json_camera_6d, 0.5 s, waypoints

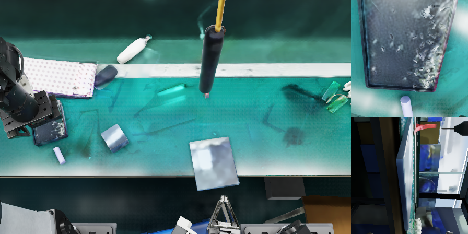R 111 205 683, 9 -88 46, 0 -46 -89, 58. L -318 21 695, 1 40 91, 91 -39 16, 78. Camera 720, -1 -40 -92
{"right": {"position": [0.111, 0.205, 0.683], "rotation": [-0.996, -0.077, 0.043, -0.002, -0.463, -0.886], "gripper": 0.058}, "left": {"position": [-0.318, 0.021, 0.695], "rotation": [-0.423, -0.827, 0.370, 0.906, -0.392, 0.161], "gripper": 0.078}}

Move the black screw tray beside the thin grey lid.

{"right": {"position": [0.111, 0.205, 0.683], "rotation": [-0.996, -0.076, 0.042, -0.002, -0.463, -0.886], "gripper": 0.056}, "left": {"position": [-0.341, -0.016, 0.697], "rotation": [-0.332, -0.860, 0.387, 0.943, -0.307, 0.126], "gripper": 0.093}}
